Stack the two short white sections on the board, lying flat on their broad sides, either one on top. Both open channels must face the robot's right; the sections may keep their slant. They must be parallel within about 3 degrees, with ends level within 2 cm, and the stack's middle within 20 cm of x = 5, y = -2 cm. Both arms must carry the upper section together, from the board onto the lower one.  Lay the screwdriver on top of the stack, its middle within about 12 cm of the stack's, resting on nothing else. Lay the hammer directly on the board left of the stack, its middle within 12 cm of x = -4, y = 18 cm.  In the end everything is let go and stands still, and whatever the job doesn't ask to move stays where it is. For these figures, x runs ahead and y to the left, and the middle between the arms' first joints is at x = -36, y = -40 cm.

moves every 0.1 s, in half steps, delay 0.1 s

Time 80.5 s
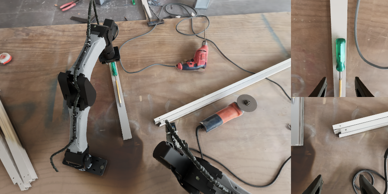C566 R522668273489584554598501518060 L453674378494598518597501525047

L498504501
L498504501
L498504501
L498504501
L498504501
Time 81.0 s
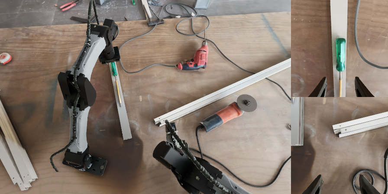C566 R522668273489584554598501518060 L453674377494598518597501525047

L498504501
L498504501
hold
L500504500
hold
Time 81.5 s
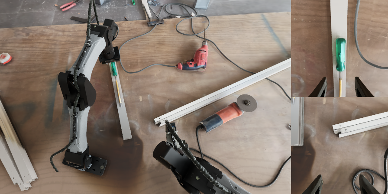C566 R522668273489584554598501518060 L453674377494598518597501525047

L500504500
L498504499
L498504499
